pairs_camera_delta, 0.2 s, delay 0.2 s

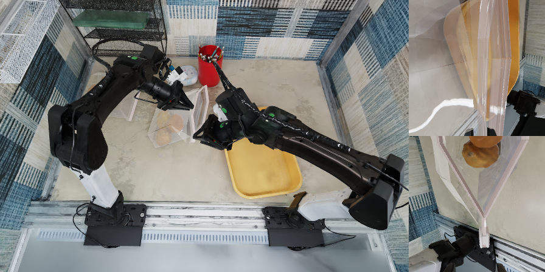R -12 7 682, -69 19 69, 68 48 55, 30. L -52 -99 753, 76 38 52, 63 -25 -74, 8. Camera 832, 2 -46 -89

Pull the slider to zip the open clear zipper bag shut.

R: position x=-18 y=+5 z=+28 rotation rx=+0.0 ry=+0.2 rz=+0.1 grip=-1 | L: grip=-8
